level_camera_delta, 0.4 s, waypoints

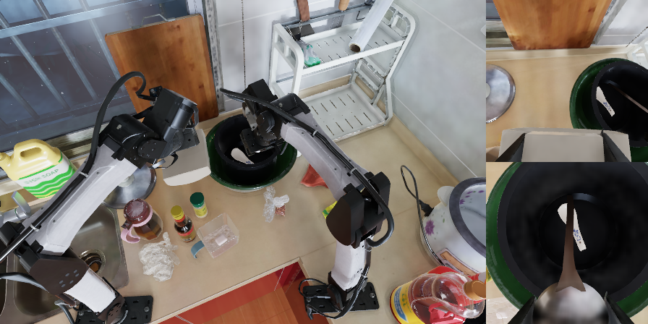R 30 661 498, -18 92 35, 91 2 41, 57. L -171 563 459, -3 71 70, 96 -17 21, 60. Camera 875, -1 83 55, 100 1 0

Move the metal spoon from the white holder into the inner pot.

R488537514489530495493 L500499500501501501490
